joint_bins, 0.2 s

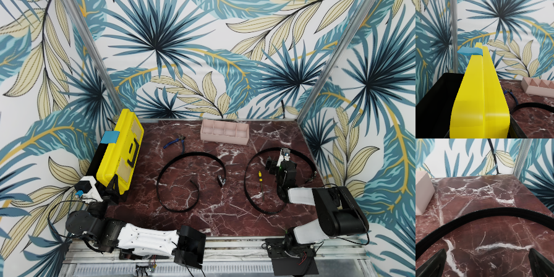R joints 4 87 21 44 18 2, 381 -328 88, 90 -24 -37, -23 -97 8, 93. L joints 81 28 20 18 81 -16, 191 407 276, 100 -2 0, -2 -99 10, 46. Camera -103 68 891, 61 -3 -79, -1 -100 2

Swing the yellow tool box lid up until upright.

128 128 128 128 128 128 255 126 121 129 114 126 141 99
